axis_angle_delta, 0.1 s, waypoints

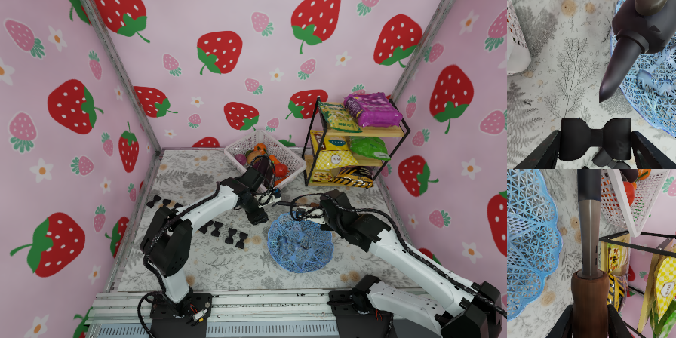R 272 -192 177, 72 5 -69, 69 -7 72, 30. L 293 25 106, 12 -40 -91, -94 -34 2, 64. Camera -123 58 885, 63 -1 -77, -2 -100 0

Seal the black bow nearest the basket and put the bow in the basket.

right position: 0.1 0.0 0.1; rotation: 0.70 0.04 -0.71 0.5; gripper: 1.2
left position: 1.2 -2.6 1.4; rotation: -0.42 -0.54 0.73 2.1; gripper: 5.3
